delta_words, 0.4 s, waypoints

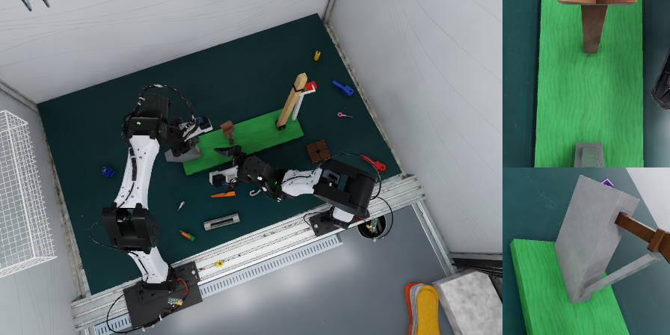R -110 1002 268, -86 36 35, 5 -63 77, 91. L -179 954 330, 48 86 18, 35 0 -94, 8. Camera 1093, 0 97 25, 100 0 0

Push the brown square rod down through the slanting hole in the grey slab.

L left 26 down 18 near 12 tipnear 1 tipleft 1 close 3
